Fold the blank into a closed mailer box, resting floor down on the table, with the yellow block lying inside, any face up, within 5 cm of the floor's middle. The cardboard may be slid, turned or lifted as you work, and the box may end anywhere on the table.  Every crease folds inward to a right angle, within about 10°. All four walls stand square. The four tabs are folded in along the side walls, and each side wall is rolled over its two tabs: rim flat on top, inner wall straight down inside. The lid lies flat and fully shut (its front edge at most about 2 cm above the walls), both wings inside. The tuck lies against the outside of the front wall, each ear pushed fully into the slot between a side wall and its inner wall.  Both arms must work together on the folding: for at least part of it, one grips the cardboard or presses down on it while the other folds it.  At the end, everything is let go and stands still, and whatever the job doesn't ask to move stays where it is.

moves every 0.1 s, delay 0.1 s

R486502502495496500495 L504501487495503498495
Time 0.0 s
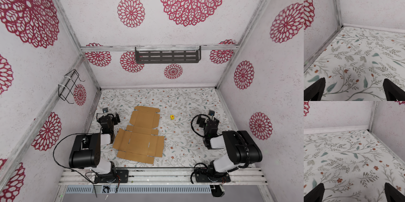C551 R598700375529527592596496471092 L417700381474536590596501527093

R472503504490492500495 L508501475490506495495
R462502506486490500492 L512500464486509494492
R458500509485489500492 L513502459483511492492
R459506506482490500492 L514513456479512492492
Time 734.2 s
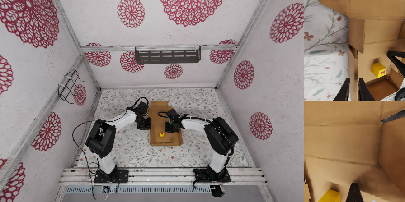C551 R524721356469594517595531501000 L493710354540592504592460500017

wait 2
L501502500
L501504500
L501506500
L501508500
L501508501
L501509500
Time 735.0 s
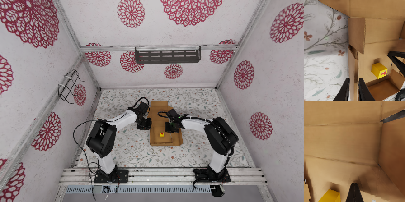C551 R524721356469594517595531501000 L493710354540592504592460500017

L501510499
L500511499
L500511498
L499509498
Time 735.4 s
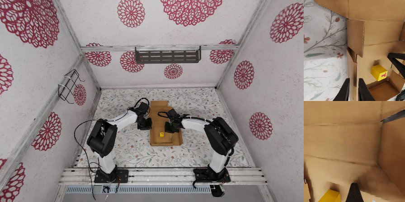C551 R524721356469594517595531501000 L494711355540592504592460500017

L498508497
L498507497
L498507497
L498506497
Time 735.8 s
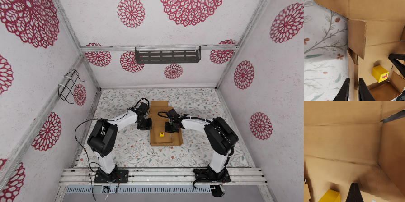C551 R524721356469594517595531501000 L494712355540592504592460500017

L498506497
L498506497
L498506497
L498506497
L499505498
L500502499
hold
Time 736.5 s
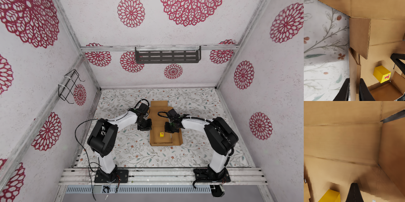C551 R524721356469594517595531501000 L494713354540592504592460500017

hold
L498501499500500496500
L496501499500500493500
L495500499500500490500
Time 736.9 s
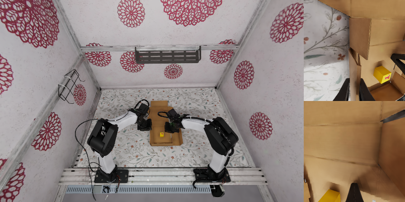C551 R524721356469594517595531501000 L494714354541591504591459500017

L496496501501500489500
L496492504502501488500
L498489504503501487500
L499487505504502487500
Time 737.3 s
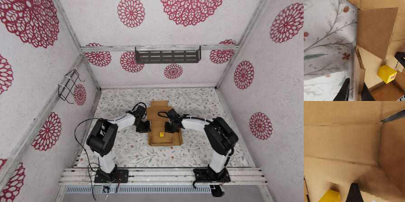C551 R524721356469594517595531501000 L492717353547588501588453503017

L499487505504501487500
L500486505504502487500
L499487505505501486500
L499487505505501486500
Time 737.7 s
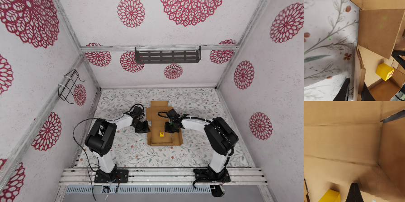C551 R524721356469594517595531501000 L491718353556583501583444503017

L499487505505501486500
L500486505505502487500
L500486505505502487500
L500487505505502486500
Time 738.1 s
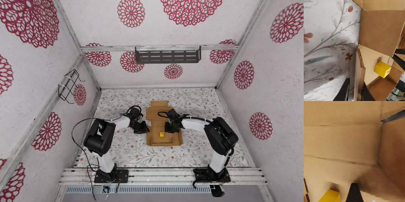C551 R524721356469594517595531501000 L490718353563577501577437504017

L500488504505501486500
L499488504504501486500
L499489504504501486500
L500489505504502486500
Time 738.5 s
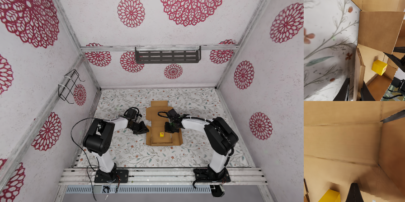C551 R524721356469594517595531501000 L490718353571571502571429504017

L500490504504502486500
L500492504504502487500
L500495502503502487500
L500495502503502489500
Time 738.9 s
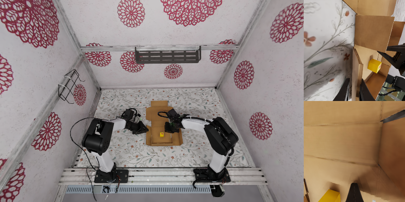C551 R524721356469594517595531501000 L489717353577563504563423503017

L501494502503502492500
L501494502502502494500
L501494502502502495500
L500495501502502496500
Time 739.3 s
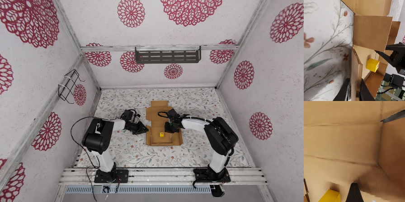C551 R524721356469594517595531501000 L489717353580559504559420503017

L500495502502501496500
L500495502502501496500
L500495502502501497500
L499495501501501497500
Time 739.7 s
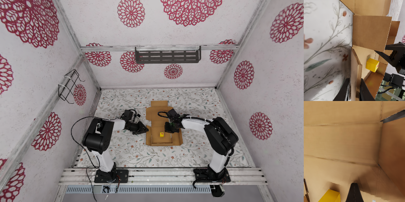C551 R524721356469594517595531501000 L489716353581559504559419502017

L499495501501501497500
L499495501501501497500
L499495501501501497500
L499495501501501497500
L498496501501501496500
L497497501501501495500
L497498500501501495500
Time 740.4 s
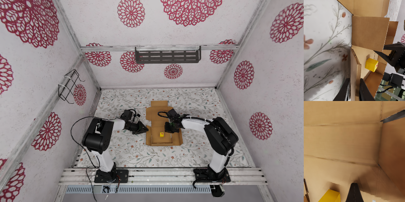C551 R524721356469594517595531501000 L489716354581558504558418502017

L498500499501501495500
L499500499501501495500
L500500500501501495500
L499500500501501495500
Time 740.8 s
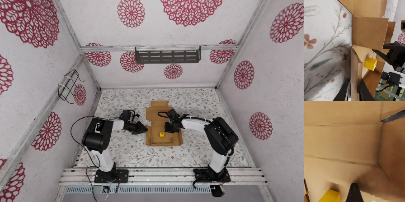C551 R524721356469594517595531501000 L488716354584555504555416502017

L498501500501501495500
L498501500501501495500
L498502500501501495500
L498502500501501495500
